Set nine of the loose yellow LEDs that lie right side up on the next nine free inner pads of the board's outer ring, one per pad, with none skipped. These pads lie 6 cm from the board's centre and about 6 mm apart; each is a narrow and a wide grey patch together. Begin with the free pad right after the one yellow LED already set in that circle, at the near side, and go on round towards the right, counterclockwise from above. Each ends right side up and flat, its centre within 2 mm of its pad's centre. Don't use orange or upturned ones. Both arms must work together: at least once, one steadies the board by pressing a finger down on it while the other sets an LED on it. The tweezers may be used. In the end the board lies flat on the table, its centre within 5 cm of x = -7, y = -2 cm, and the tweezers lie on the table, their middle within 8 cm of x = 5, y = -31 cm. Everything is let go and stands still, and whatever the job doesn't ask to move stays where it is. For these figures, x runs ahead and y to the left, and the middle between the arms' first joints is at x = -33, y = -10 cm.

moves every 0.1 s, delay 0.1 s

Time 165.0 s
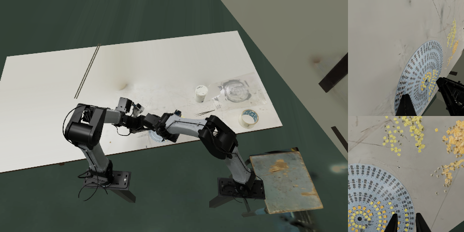C562 R500751358517593533590499455024 L471750367572569507569428501000

R491455506507500510500
R490460501505506508500
R491470496502511504500
R489480490500516500500
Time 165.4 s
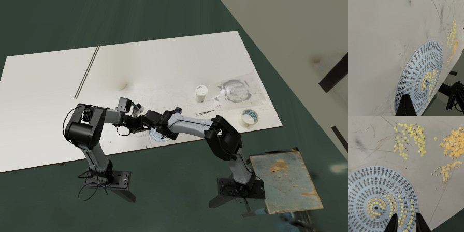C562 R497742359512593536587508452024 L471750367572569507569428501000

R490488485498518498500
R494498480496519495500
R499500478495521494500
R500499480495521494500
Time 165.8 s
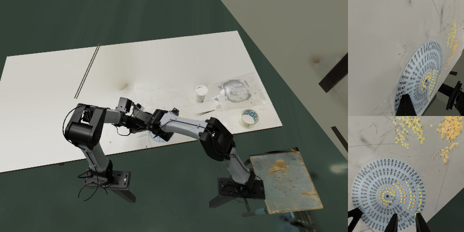C562 R492741355519593532579506438024 L471750367572569507569428501000

R501498481495522495500
R507503487495516496500
R511506490495510497500
R513507494496506498500
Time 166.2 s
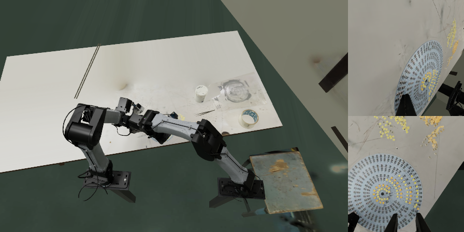C562 R491742353526592528568502427024 L471750367572569507569428501000

R511507495496504499500
R508507496497502500500
R505505499498502501500
R504505500498502502500
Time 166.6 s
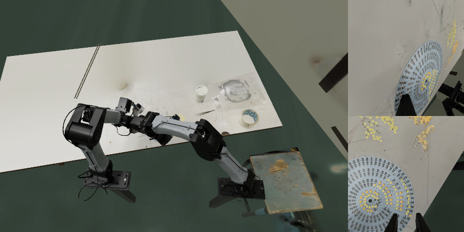C562 R494746351530592526567499426024 L471750367572569507569428501000

R502503501499502503500
R502502500498502503500
R501500499499501503500
R500497499499501503500
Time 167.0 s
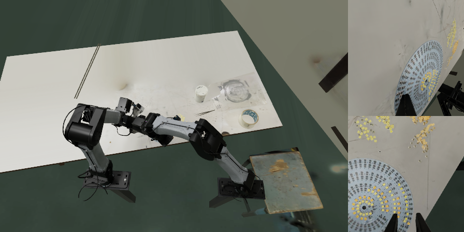C562 R495749352530592525567499426024 L471750367572569507569428501000

R500495499498501502500
R499493499499501503500
R499492500499501503500
R499492500499501503500
R499492499
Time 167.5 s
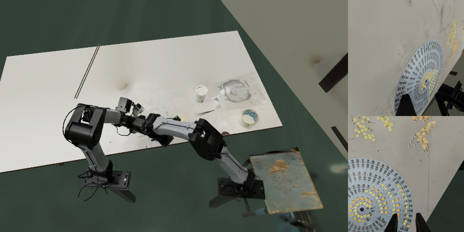C562 R495749352530592525567499425024 L471750367572569507569428501000

R499492499
R499492500
R500494500
R501497500
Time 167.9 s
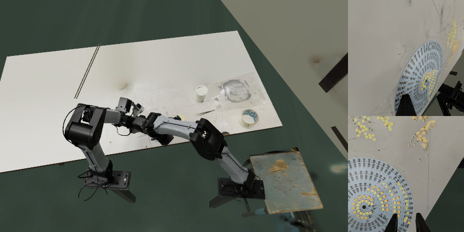C562 R494748352528593524566500425024 L471750367572569507569428501000

hold
hold
hold
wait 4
R500504501500500501488
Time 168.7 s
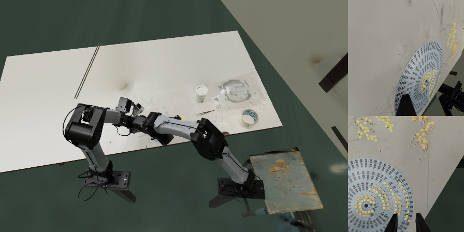C562 R494747352528593524566500425024 L471750367572569507569428501000

R498506502501500502488
R497506502501500502493
R495505503502500503500
R494505503
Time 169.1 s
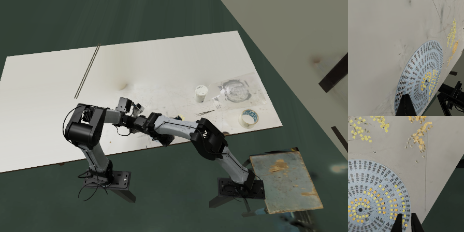C562 R495749351528593524566499425013 L471750367572569507569428501000

R496506502501500502500
R495505502
R496505502501500501500
R496506502
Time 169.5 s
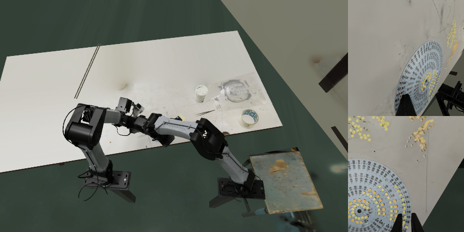C562 R495750351528593524566500425013 L471750367572569507569428501000

R497507502
R497508502500500500500
R497508501
R497508501
R497508501
R497508501
R497508501
R497508501
R498508501
R498506501
R498503501
hold
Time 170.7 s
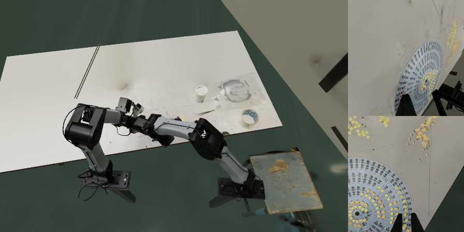C562 R495751351529593524566499425013 L471750367572569507569428501000

hold
hold
hold
hold
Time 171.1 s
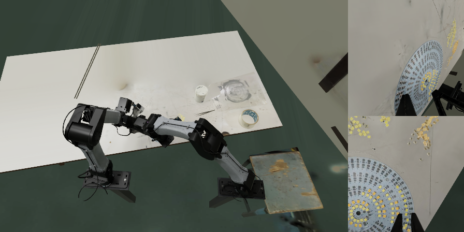C562 R495751352528593524566499425013 L471750367572569507569428501000

hold
R500501500500500500495
R499501500500500500495
R500501500500500499495
R502501499499500499495
R502501498
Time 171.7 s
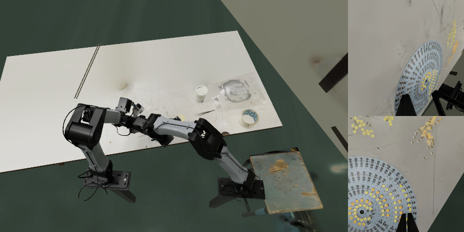C562 R494752352527593525566501425002 L471750367572569507569428501000

R503501498
R503501498
R503501498
R503501498499500499506
R503501498
R503501498
R503501498
R503501498
R503501498
R502501498
R499488500501500502500
R496475502503500506500
R494465503504500508500
R492457505506500510500
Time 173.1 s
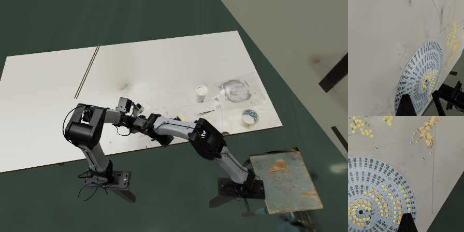C562 R495751351528593523566499425002 L471750367572569507569428501000

R498459509504500505500
R507467511500500498500
R504481508500500496500
R499493505
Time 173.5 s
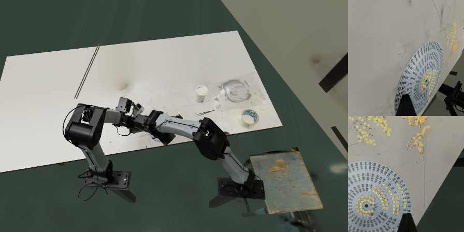C562 R496744353528593522565499424002 L471750367572569507569428501000

R495503499
R493503499
R492501500503498502500
R491501501503499502500
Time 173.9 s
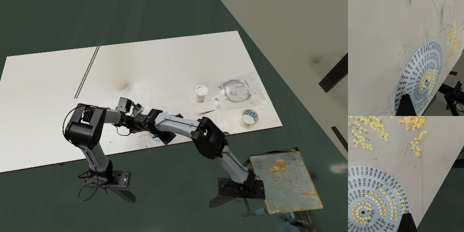C562 R497746352531593521565495424002 L471750367572569507569428501000

R490503502504499503500
R488503503504499504500
R488503504504499504500
R488503504504499504500
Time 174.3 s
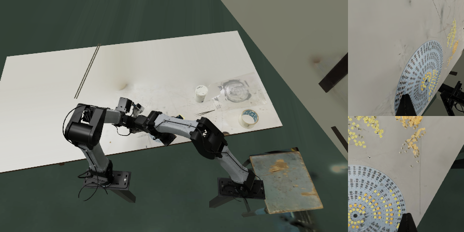C562 R498749351532593520565494424002 L471750367572569507569428501000

R489501505505499504500
R489499504504499504500
R489496505505499504500
R488495505505499504500
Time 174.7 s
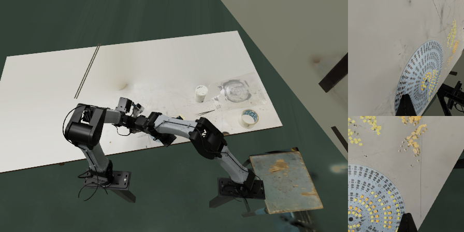C562 R498750351532593520565494424002 L471750367572569507569428501000

R488495505505499504500
R489494505504499504500
R490494505504499503500
R493494505504500503500
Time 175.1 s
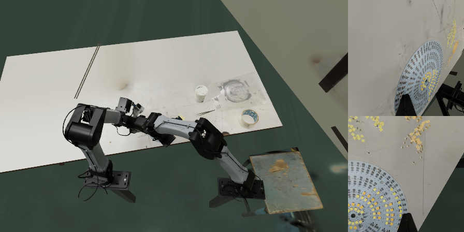C562 R496750351530593521566496425002 L471750367572569507569428501000

R494494505503500502500
R496494505503500502500
R497495504
R500497502
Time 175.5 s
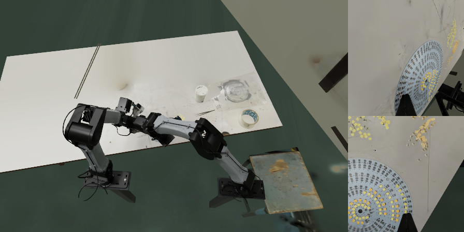C562 R495750352529593523566499425002 L471750367572569507569428501000

R500497501
R500497501
R500497500
R500497500
R500497500
R500497500
R500497500
R500497500
R500498500
R500498500
R500498500
hold
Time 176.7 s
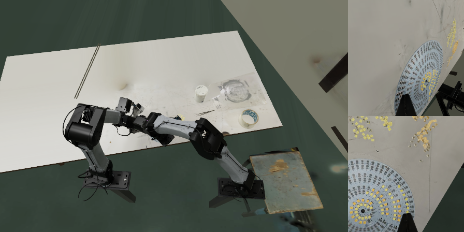C562 R495749352528593524566499425002 L471750367572569507569428501000

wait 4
R500502499
R500504498
R500505498
R500507498
R500508498
R500509498
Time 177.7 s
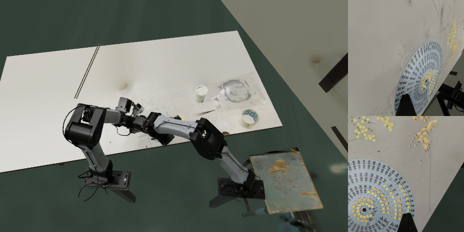C562 R494749352528593524566500425002 L471750367572569507569428501000

R501509498
R501509497
R501509497
R502509497
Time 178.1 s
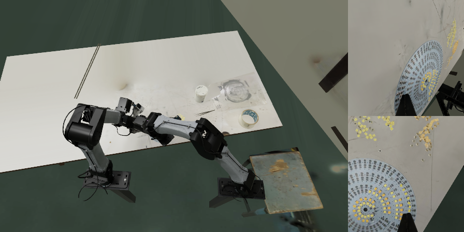C562 R494749353527593524566501424002 L471750367572569507569428501000

R502509497
R502509497
R501507498
R500505499
R500505499
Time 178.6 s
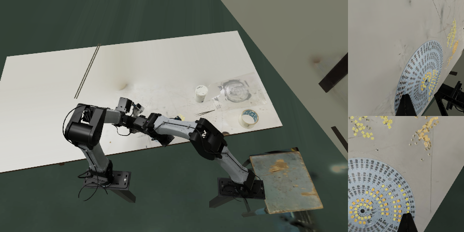C562 R494750352527593524566500425002 L471750367572569507569428501000

R501504499
R501504499
R502504499
R502504499
R502504499
R501504499
R501503499
hold
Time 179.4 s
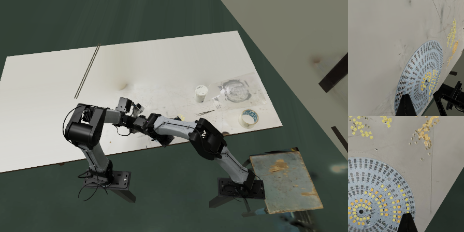C562 R495751352528593524566500425002 L471750367572569507569428501000

hold
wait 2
R499499500500500500523
R499498500500500500523
R496486502502500503515
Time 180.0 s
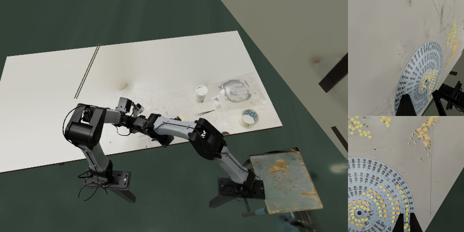C562 R495751352528593524566499425023 L471750367572569507569428501000

R493473504504500506500
R492465504505500508500 L500499501
R490456505506500511500
R497458502505494509500 L500498501501500500500
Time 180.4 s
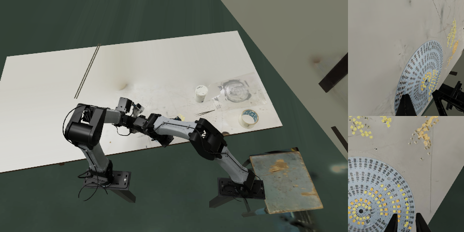C562 R494749352526593525566502425024 L471750367572569507569428501000

R505465497503487505500 L500497501
R515477491501482500500 L500496502502500500500
R518484489500479499500 L500494502
R518487490501477499500 L500491504504500499500
